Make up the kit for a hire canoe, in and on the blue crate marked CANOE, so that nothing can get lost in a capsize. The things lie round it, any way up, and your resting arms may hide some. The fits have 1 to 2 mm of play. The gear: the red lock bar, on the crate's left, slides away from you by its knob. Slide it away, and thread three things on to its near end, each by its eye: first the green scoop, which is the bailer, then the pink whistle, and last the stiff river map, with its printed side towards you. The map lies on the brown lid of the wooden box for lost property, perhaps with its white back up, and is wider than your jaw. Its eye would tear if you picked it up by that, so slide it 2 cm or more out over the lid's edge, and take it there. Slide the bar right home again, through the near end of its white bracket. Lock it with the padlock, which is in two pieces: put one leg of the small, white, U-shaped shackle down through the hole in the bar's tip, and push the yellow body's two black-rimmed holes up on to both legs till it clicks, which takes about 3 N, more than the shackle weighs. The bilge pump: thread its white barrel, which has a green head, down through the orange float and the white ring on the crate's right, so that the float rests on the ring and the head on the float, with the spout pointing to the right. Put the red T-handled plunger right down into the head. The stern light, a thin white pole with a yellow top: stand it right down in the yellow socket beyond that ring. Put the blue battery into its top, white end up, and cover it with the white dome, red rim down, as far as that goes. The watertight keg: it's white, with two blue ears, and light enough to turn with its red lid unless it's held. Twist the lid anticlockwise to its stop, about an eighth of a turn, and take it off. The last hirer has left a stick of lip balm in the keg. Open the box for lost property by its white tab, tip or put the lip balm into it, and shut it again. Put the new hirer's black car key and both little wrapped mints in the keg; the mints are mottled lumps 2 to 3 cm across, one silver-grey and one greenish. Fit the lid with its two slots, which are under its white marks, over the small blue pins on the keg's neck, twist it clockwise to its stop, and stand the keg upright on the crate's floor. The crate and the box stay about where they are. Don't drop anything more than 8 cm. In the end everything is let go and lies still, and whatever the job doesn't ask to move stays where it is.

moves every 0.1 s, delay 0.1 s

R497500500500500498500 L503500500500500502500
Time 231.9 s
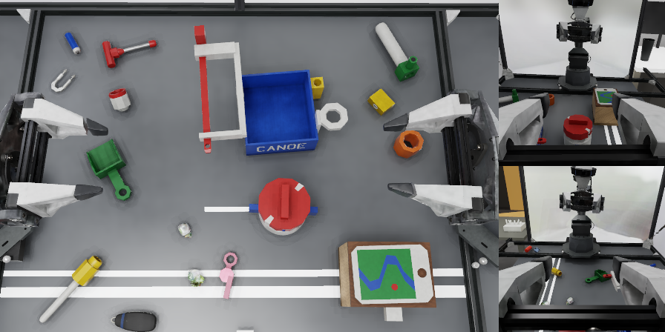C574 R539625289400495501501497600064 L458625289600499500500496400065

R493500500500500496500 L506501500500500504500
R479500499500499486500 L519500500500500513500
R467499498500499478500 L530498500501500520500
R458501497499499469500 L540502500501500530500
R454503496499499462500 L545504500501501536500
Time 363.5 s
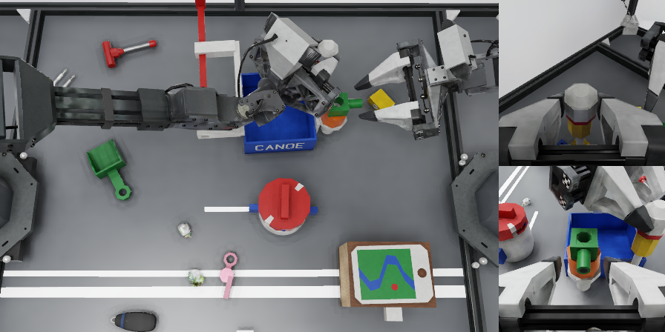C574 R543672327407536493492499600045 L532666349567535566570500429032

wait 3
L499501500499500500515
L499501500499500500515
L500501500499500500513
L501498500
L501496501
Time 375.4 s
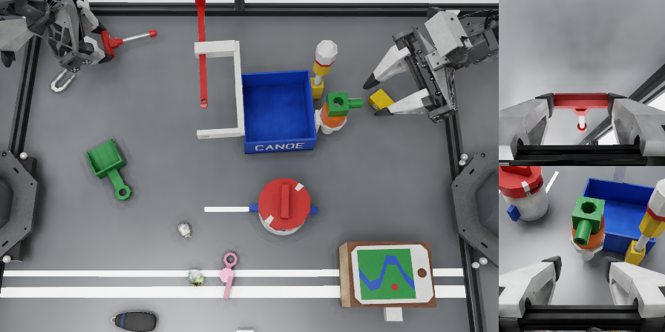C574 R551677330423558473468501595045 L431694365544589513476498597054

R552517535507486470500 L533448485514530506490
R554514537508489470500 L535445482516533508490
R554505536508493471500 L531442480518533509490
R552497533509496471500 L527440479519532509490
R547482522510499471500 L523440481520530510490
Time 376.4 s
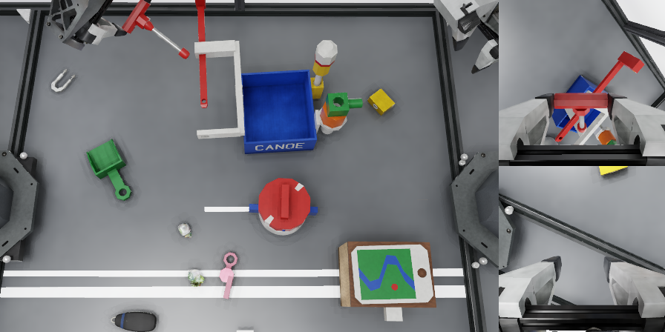C574 R590672346497598482463516592045 L457650352535590525568458560054

R503490504505500497500 L562483503528533510490
R500493504503499499500 L566483500529533509490
R498495504503499500500 L567483493529532508490
R497495504 L567482489529532507490
R497495504 L566481483528531506490
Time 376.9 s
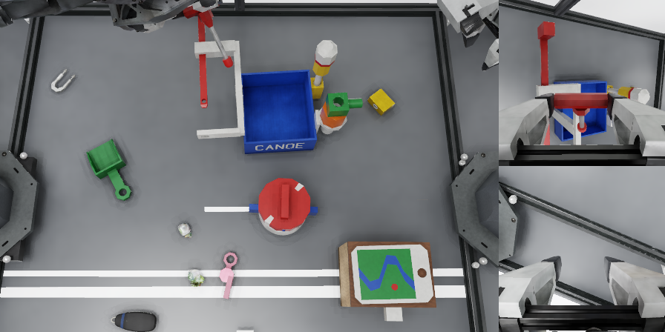C574 R593670346502599484465515592045 L484642351539582542590457499054

R497495504 L565480478527529505490
R497495504 L563479472527528504490
R497495504 L561479468527527503490
R497496504 L559481466526526502490
R497496505 L557482465525524501490
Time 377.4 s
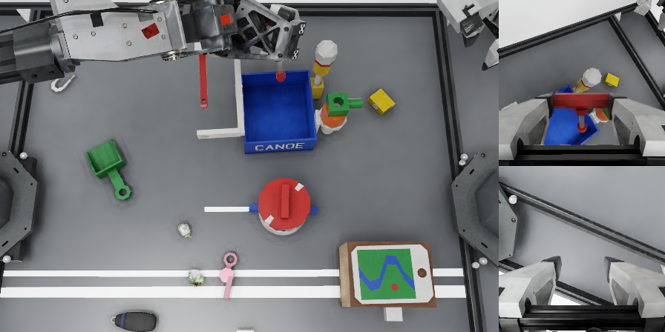C574 R592670346502599485464515592045 L512635339554568550581476446054

R498497504 L553490473524521500490
R498497503 L551496480523519499490
R498497503 L540507490518514499490
R498497503 L531513497513510499490
R498497503 L518512501508506498490
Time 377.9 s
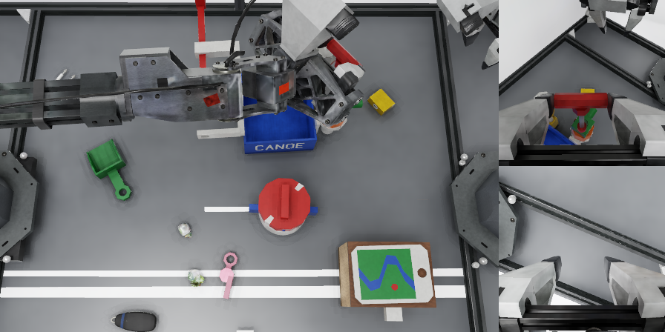C574 R592669346502599485464514592045 L533636328567554551561498421054

R498497503 L510511501505503498490
R498497503 L504508503503501499490
R498498502 L502506502
L501502502
hold
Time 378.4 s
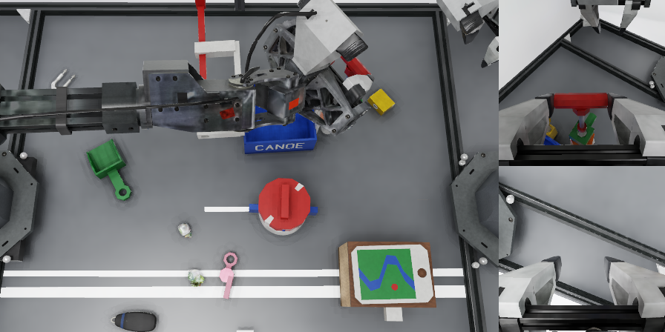C574 R592669347502599486464513592045 L536641328569551551559502419054

L500499502
L500499502
L500499502
L500499502
L500499502
L501498501
hold
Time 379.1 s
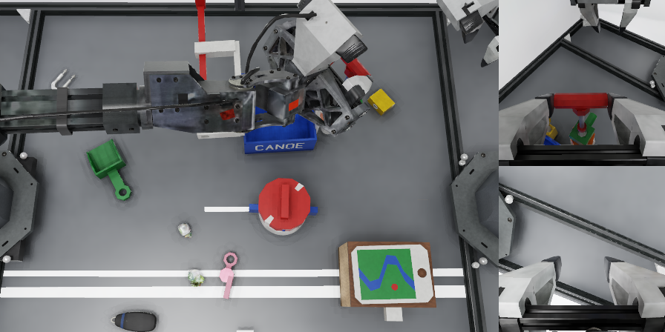C574 R592669347502599487464513592045 L537641328569551551558502419054

hold
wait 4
L500500500
L500501500
L500504500
L500507500
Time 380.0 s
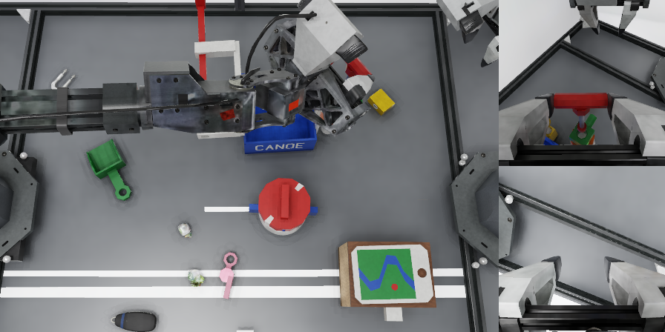C574 R592669347502599487464513592045 L537641328570550551558502419054

L499509500
L499510500
L499509499501500500490
L499509499
L499510500
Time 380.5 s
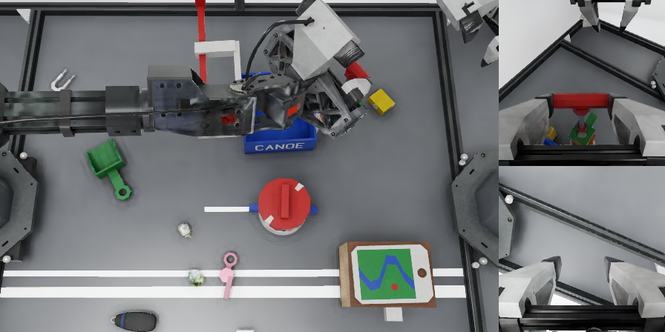C574 R592669347502599487464513592045 L537643328570549552559502419054

L500508500
L499508500
L499508500
L499507500
L499506500
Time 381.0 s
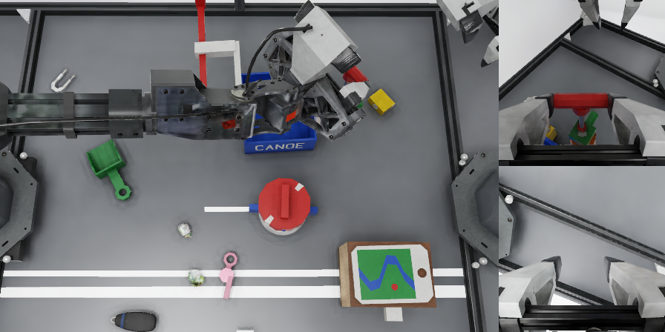C574 R592669347502599487464513592045 L537646329570549552558502419054

L499506500
L499507500
L499507500
L499508500
L499511500
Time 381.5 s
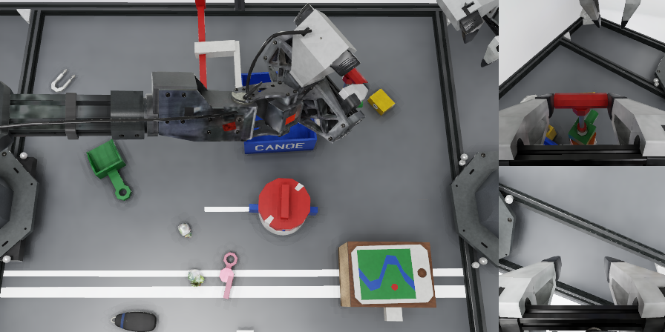C574 R592669347502599487464513592045 L537647329570549552558502419054

L499512500
L499510500
L499510500
L499510500
L499510500
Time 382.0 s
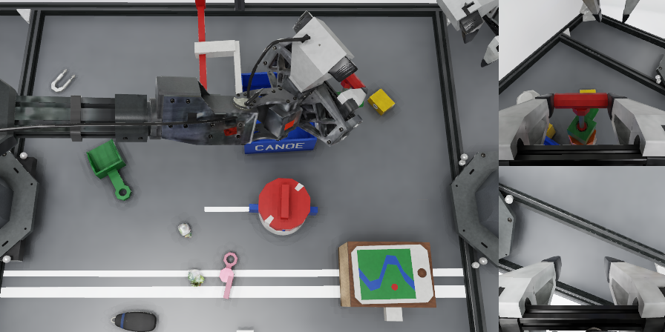C574 R592669347502599487464513592045 L537651329570549552558502419054

L499509500
L499509500
L499509500
L499510500
L499510500
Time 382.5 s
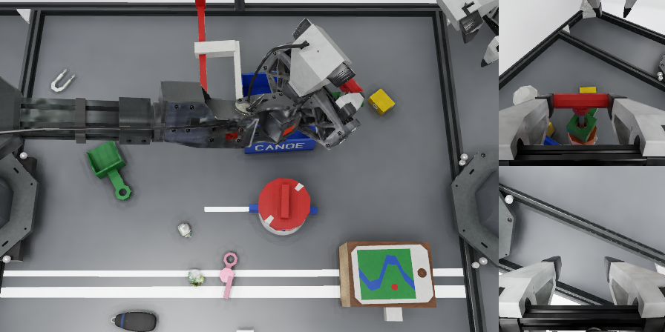C574 R592669347502599487464513592045 L537654329570549552558502419054

L499510500
L499510500
L498511500
L499510500
L499510500
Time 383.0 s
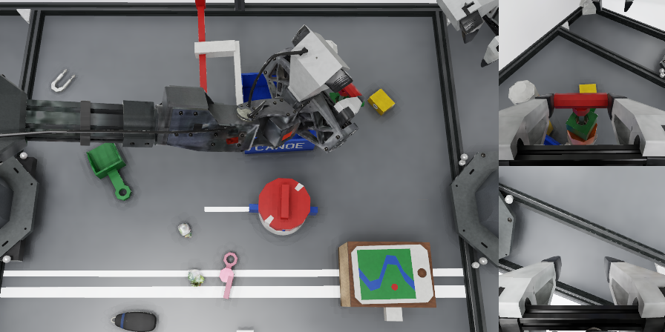C574 R592669347502599487464513592045 L537657328570549552558502419054

L499510500
L498509500
L499509500
L499510500
L499509499
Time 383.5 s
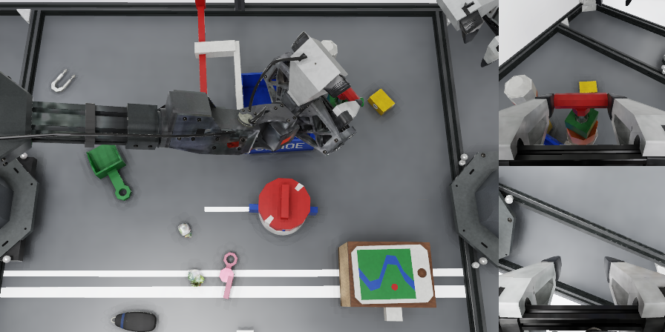C574 R592669347502599487464513592045 L537661328570549552558502419054

L499510500
L499510499
L499509499
L498509499
L498510499
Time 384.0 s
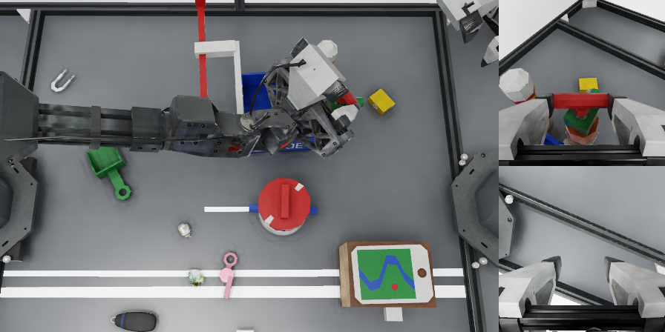C574 R592669347502599487464513592045 L537664328570549552558502419054

L499509499
L499508500
L498507499
L498505500
L500500500
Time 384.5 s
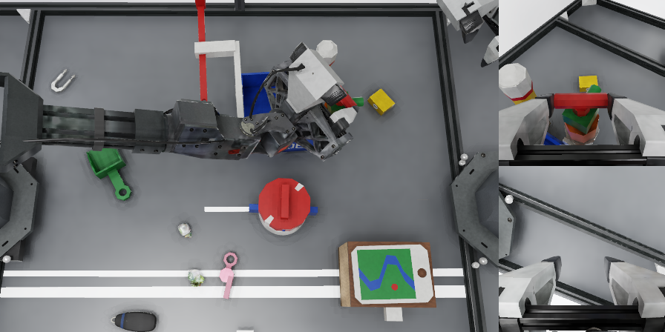C574 R592669347502599487464513592045 L537666328571548552558502419054

L500500500500500500490
hold
hold
L500501500
L500502500
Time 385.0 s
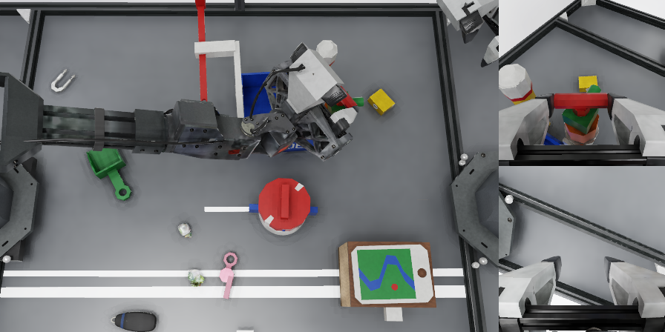C574 R592669347502599487464513592045 L537666328571548552558502418054

L499503500
L499506500
L499507500
L499507500
L499507500
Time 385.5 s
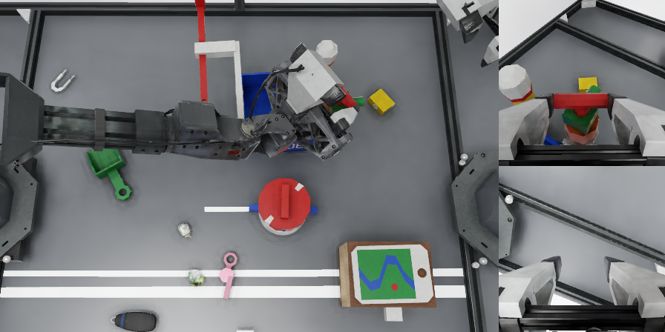C574 R592669347502599487464513592045 L538666329571547552558502418054

L500500500500500500490
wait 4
L499502500
L499503500
L498504500
L498505501
L497507501
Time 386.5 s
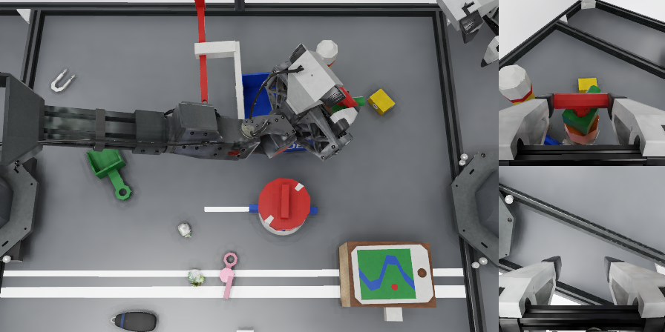C574 R592669347502599487464513592045 L538666329572547552558502418054

L500500500
L500500500500500500490
L500499500
hold
hold
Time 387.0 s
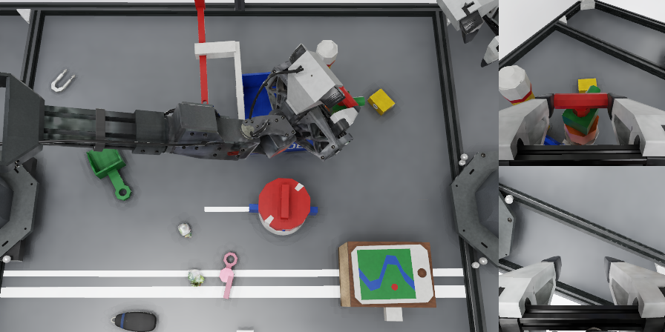C574 R592669347502599487464513592045 L538666329572546552557502418054

hold
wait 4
L500500500500500500514
L500499500500500500512
L500500500500500500510
hold
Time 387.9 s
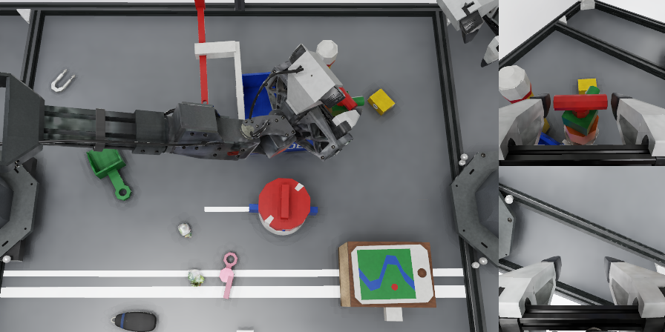C574 R592669347502599487464513592045 L538666328572546552557502418064

hold
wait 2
L498500500
L497499499
L492495495
L488489492
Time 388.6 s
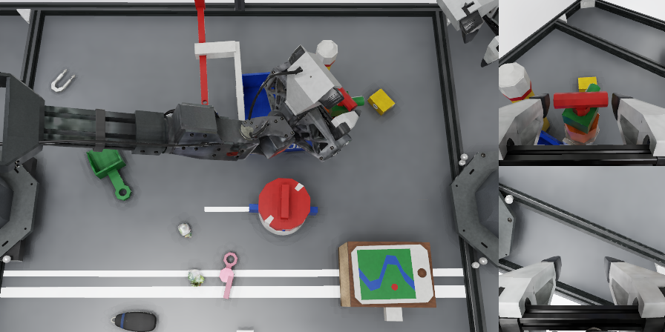C574 R592669347502599487464513592045 L537667328572547552557503418064

L481479485499498498500
L475472480498496497500
L467472473495490497487
L460475468491485497487
L452480463488480498492
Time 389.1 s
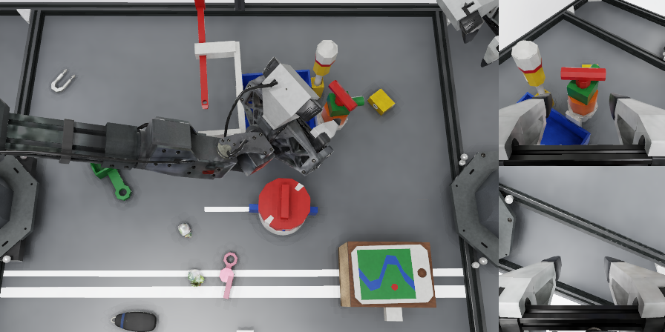C574 R592669347502599487464513592045 L527663321567549556564499423056

L446485462487478498500
L443491463488477500500
L441495466488478502500
L443506470490478504500
L446516474490477505500
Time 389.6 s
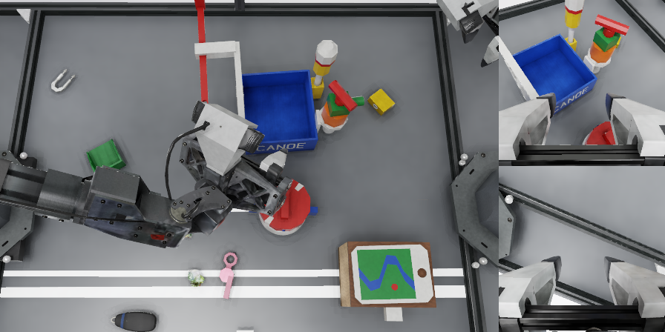C574 R592669347502599487464513592045 L504660304547560565586487450051

L449531478492474507500
L452541482494472508500
L452550483497471510500
L450553483500470511500
L445549483504469511500
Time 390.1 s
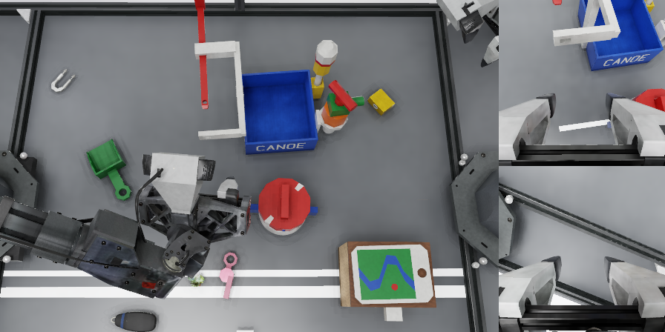C574 R592669347502599487464513592045 L482674295512570571599491492051

L442545482506469512500
L439538481510470512500
L438533482513470512500
L444526487514475511500
L450522494513480510500
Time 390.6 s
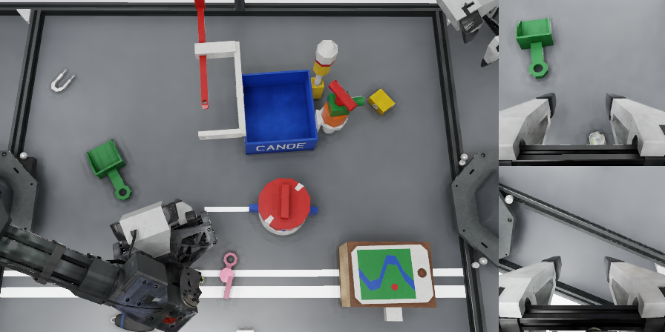C574 R592669347502599487464513592045 L458691286469560574592500538051

L463517502509488508500
L474513508505494506500
L484508508502497504500
L489506507501498503500
L492504505501498503500
